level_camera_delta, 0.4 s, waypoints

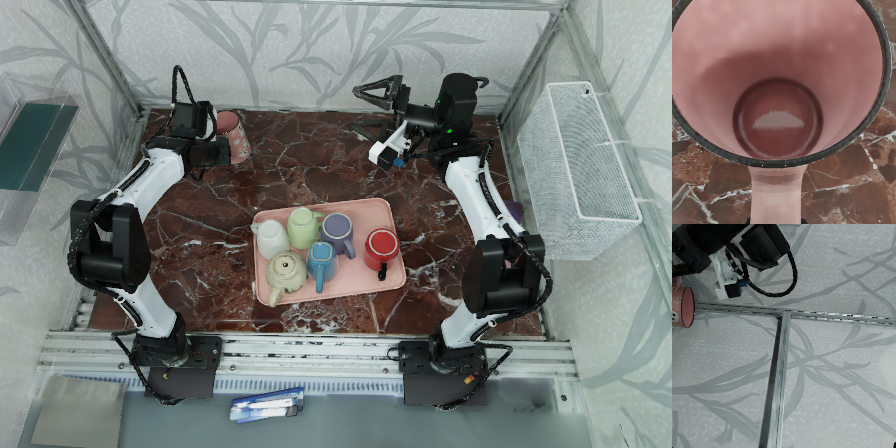R 57 601 564, -96 3 26, -5 -100 -5, 96. L -276 832 633, 12 79 60, 99 -14 -1, 17. Camera 989, 2 89 46, 100 -2 0

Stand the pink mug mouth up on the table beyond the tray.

R467504476467501485500 L480523534519499514483
